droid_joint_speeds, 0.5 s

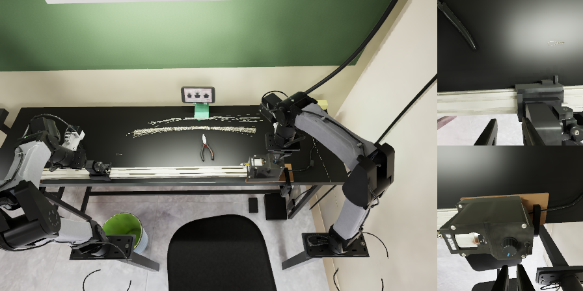R joints 35 105 98 -86 1 37, 268 -211 156, -4 -3 -100, -4 -100 3, 10. L joints 23 81 60 -53 6 25, 276 501 102, 28 1 -96, -5 -100 -3, 28. Camera -141 -15 909, 51 1 -86, -1 -100 -2

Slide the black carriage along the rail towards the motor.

[0.00, -0.02, -0.09, 0.07, -0.01, 0.01, 0.90, -0.60, -0.11, -0.09, 0.00, -0.14, -0.58, 0.69]
